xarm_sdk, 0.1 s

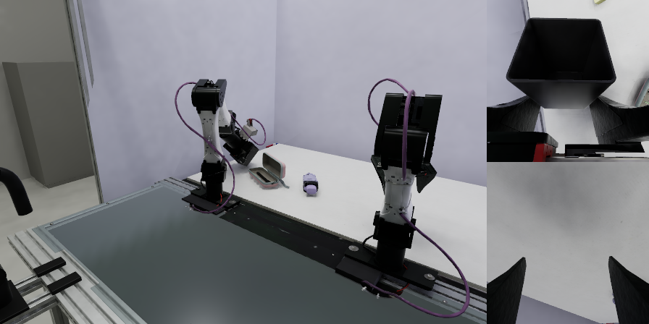R 214 -263 134, 40 21 -89, -66 74 -13, 93. L 313 459 54, 77 10 -63, -15 -93 -34, 75. Camera -708 -440 511, 72 61 -34, 65 -76 0
right.set_servo_cartesian([214.1, -263.3, 133.8, -171.9, 25.8, -134.8])
right.set_gripper_position(850)
left.set_servo_cartesian([312.9, 459.0, 54.1, -151.4, -44.5, -30.2])
left.set_gripper_position(688)

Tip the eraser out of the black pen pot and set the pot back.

right.set_servo_cartesian([214.2, -263.4, 133.9, -171.9, 25.8, -134.8])
left.set_servo_cartesian([324.2, 458.2, 80.9, -146.9, -62.3, -35.0])
left.set_gripper_position(308)
